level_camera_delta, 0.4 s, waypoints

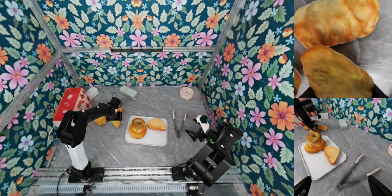R 260 670 335, -68 35 65, 70 1 72, 92. L -248 852 485, -5 96 26, 100 3 8, 71. Camera 884, 0 77 63, 100 0 0

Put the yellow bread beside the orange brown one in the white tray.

R500500500501500499499 L506460476499501500495
